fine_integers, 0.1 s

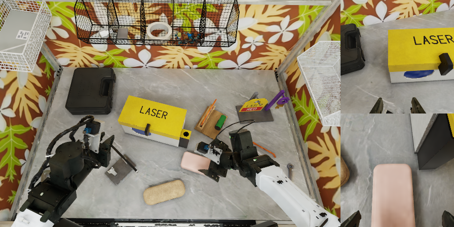R 260 -141 79, 23 60 -76, 94 -34 2, 92. L 297 199 208, 83 -27 -49, -31 -95 0, 32. Camera 66 -2 834, 46 -1 -89, 1 -100 1
26025,-14072,7863,-21497,-15305,-8089,9227,29716,19859,20797,25458,-4110,14980,3220

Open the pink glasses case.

25166,-13802,6704,-20998,-15306,-7862,9265,29715,19867,20775,25473,-4103,14972,3218
